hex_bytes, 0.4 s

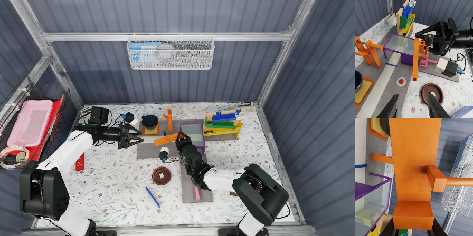R 12 743 493, -23 18 96, -20 -97 14, 32. L -169 702 466, 86 47 20, 29 -13 -95, 36. Camera 925, -1 78 63, 100 1 0

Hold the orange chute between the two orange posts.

8067FE7FE7F87F8800FFF8047FC8007FC7EC7F799D
